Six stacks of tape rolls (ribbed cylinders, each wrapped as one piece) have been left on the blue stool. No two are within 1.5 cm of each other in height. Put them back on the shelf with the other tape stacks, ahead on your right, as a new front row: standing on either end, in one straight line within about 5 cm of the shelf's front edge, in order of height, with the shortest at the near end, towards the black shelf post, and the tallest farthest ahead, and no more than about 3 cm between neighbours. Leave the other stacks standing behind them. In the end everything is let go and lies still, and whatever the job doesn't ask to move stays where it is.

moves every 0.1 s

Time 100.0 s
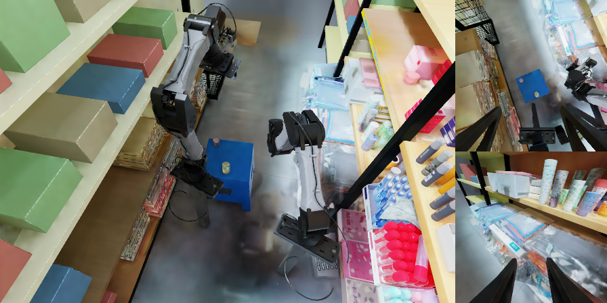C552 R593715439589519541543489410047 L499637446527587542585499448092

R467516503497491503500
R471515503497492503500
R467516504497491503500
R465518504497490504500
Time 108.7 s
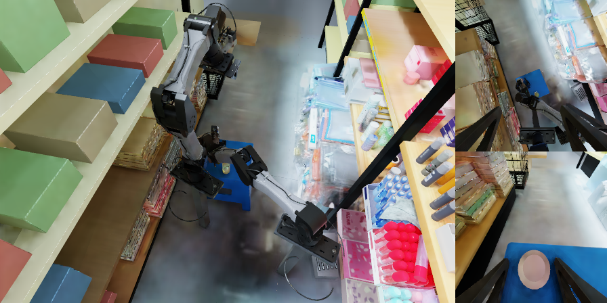C552 R487761467511552585599497489072 L499637446527587542585499448092

R505492505
R505492505
R506492505
R506492505
R505492505
R505492505
R505492505
R505492505
R506492505
R505493505
R505493504
R505492505
R505493504
R505492505501502501460
R505492504501502501460
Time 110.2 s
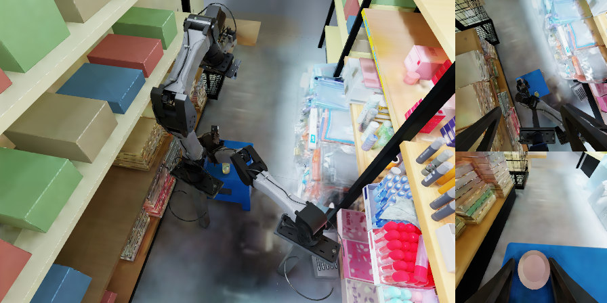C552 R487761467511552585599497489044 L499637446527587542585499448092

R505492504500502501460
R505492504500502501466
R504492504501502501467
R504493504500502500467
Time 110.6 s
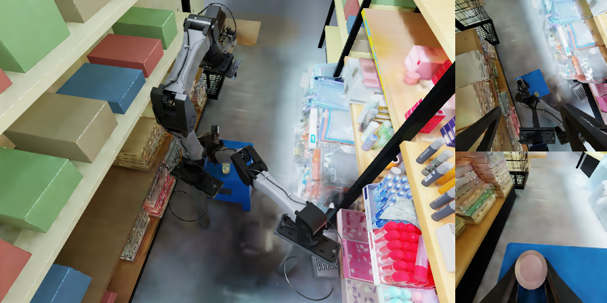C552 R487761467511552585599497489034 L499637446527587542585499448092

R504492504500502501467
R504492504
R504492504
R504492504
R504492504
R504492504
R504492504
R503493503
R502493503
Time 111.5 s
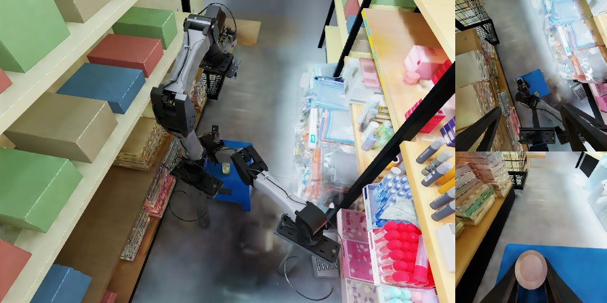C552 R488761468511552585599498488034 L499637446527587542585499448092

R502492503
R502493503
R502492503
R502492502
R502493503
R502493502
R502493502
R502492503
R502472504503505502490
R502451505506507504490
R514439499505513502490
R522426497505517502490
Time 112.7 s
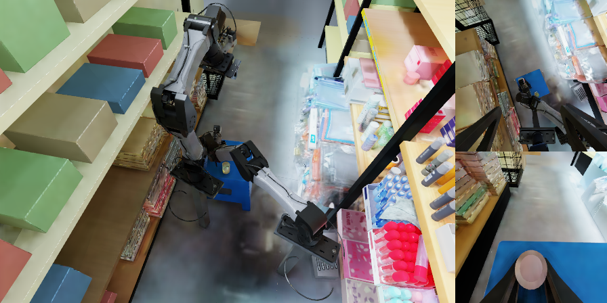C552 R492757465517554582598495483034 L499637446527587542585499448092

R535419494507521503490
R528434497507517503490
R540443491506519501490
R544458487504518500490
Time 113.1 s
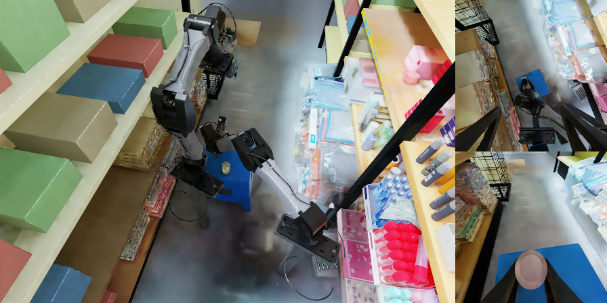C552 R500741462529551581595498468034 L499637446527587542585499448092

R550466479501518498490
R547462481502517499490
R534462488504514499490
R533461487504513499490
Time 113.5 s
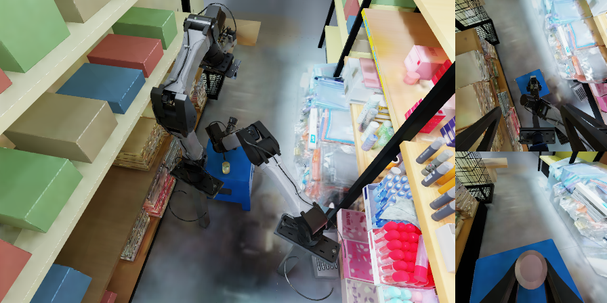C552 R512736457540552576589496455034 L499637446527587542585499448092

R536463484504513499490
R543466478502514498490
R537468484502513498490
R537467485503513498490
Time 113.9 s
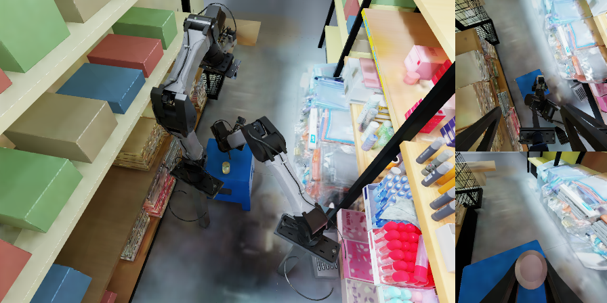C552 R522731451548551571584495446034 L499637446527587542585499448092

R539468482502513497490
R544468476501514496490
R537470481501512497490
R538470481502512497490
